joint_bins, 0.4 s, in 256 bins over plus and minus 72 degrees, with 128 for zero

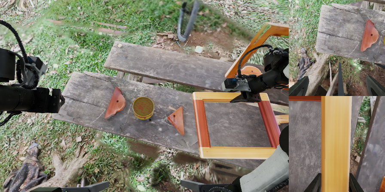R joints -19 117 100 -79 -23 -108, 367 -371 112, 3 40 -92, 100 -4 1, 41. L joints -1 79 88 -75 0 4, 300 305 255, 39 0 -92, -8 -100 -3, 93. Camera 93 2 699, 43 -1 -90, -2 -100 0

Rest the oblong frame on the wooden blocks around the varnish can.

128 128 128 129 128 128 44 128 128 128 128 128 128 254
